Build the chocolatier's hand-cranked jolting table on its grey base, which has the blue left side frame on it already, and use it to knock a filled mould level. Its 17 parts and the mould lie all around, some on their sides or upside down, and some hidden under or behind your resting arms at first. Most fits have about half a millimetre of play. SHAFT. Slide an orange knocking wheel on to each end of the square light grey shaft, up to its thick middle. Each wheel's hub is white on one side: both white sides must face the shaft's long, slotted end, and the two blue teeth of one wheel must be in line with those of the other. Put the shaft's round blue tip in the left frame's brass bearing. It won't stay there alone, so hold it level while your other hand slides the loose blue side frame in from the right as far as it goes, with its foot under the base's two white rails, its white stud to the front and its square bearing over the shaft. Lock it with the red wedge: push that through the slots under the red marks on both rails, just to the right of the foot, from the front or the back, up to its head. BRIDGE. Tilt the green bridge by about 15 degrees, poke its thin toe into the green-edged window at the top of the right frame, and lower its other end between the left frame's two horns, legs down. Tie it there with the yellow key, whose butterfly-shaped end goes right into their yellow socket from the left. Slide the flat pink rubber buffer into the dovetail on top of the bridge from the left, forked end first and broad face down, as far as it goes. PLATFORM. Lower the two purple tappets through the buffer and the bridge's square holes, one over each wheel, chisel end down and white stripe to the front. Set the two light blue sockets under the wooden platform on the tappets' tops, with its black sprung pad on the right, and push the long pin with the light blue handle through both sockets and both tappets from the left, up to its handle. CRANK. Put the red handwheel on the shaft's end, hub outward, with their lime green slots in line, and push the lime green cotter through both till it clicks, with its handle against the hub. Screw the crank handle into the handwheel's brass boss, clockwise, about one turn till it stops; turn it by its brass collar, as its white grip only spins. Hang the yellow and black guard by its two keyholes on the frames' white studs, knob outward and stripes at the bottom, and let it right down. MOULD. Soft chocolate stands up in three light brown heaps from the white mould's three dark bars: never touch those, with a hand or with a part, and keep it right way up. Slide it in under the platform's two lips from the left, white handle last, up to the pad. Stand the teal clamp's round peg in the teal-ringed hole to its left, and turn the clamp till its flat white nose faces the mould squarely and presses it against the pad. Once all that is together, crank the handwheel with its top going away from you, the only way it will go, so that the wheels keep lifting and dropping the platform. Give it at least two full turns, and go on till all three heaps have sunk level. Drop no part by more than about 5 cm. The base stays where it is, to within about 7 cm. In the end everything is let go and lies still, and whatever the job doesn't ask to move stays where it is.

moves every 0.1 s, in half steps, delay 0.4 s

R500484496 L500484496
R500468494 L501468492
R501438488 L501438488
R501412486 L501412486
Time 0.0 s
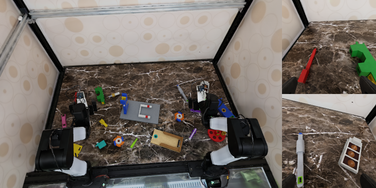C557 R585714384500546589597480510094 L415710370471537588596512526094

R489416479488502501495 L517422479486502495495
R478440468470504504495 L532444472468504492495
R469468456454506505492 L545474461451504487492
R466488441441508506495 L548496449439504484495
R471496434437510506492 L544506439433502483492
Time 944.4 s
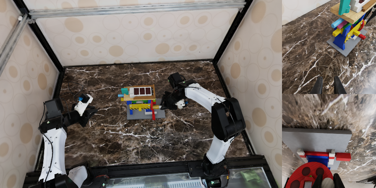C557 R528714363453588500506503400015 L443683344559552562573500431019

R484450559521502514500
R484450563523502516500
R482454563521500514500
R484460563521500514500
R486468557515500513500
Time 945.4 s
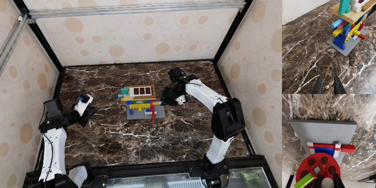C557 R528709365455589501506504400015 L443683344559552562573500431019

R490470591529502514500
R492472592529504512500
R492478590527504512500
R495490574519502509500
R495494572520502507500
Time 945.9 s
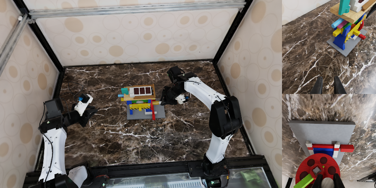C557 R528708367456590498507501400015 L443683344559552562573500431019

R497500574518504507500
R497504574518504507500
R499508574518504505500
R497510568516504505500
R498514564514504505500
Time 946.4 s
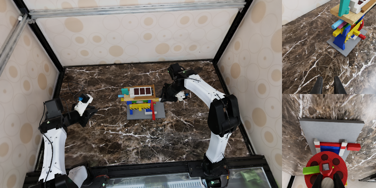C557 R528707370455589499507502400015 L443683344559552562573500431019

R496514558512502507500
R494514552509502509500
R493512548509502509500
R491512543507502509500
R493512544510502507500
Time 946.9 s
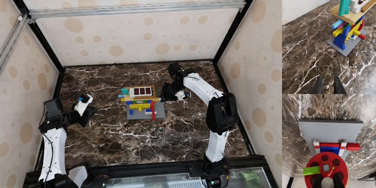C557 R528707370455589496507499400015 L443683344559552562573500431019

R493512544510502507500
R493512546512502507500
R493512546512502507500
R493512546512502507500
R493512546512502507500
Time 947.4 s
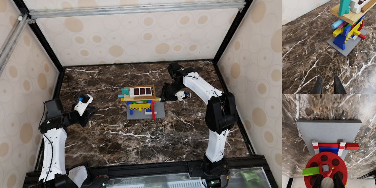C557 R528708370455589494507497400015 L443683344559552562573500431019

R493512546512502507500
R491510543514500505500
R493510542516500505500
R491510541516500505500
R491510541518500505500
R493510542518500505500
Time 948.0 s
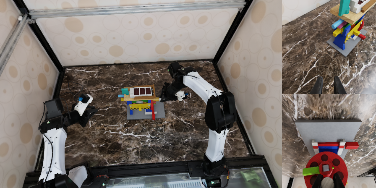C557 R528708370454588492507495400015 L443683344559552562573500431019

R495496540526502506500
R497484536534504506500
R496480558541506509500
R494474580548508507500
R496476582542508505500
R498480582536508503500
R501486568528506502500
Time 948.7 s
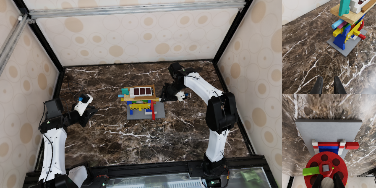C557 R528708370452588496507499400015 L443683344559552562573500431019

R502490564522506502500
R504496562520506499500
R506500561518506499500
R506504551512506499500
R507504539508504499500
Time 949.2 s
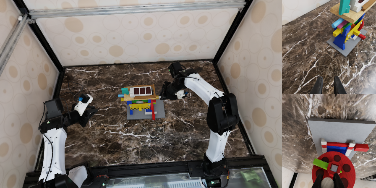C557 R527708374452588502506506400015 L443683344559552562573500431019

R506502526504502500500
R505504520502502500500
R508514529
R511524537506504496500
R514532533504504494500
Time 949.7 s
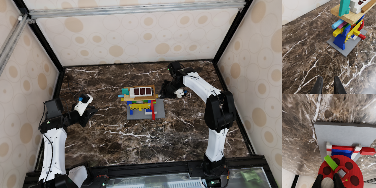C557 R527710377454589502505505400015 L443683344559552562573500431019

R514534527502504494500
R515534519501502492500
R517538513499502492500
R516538507497502492500
R516542503495502492500
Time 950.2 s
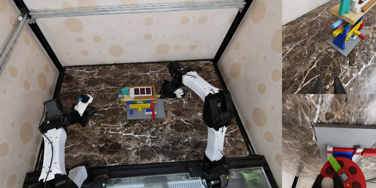C557 R527712379454589501505503400015 L443683344559552562573500431019

R516542497494502494500
R517544491492500493500
R515542489492500495500
R513534487492500497500
R509516493496500500500
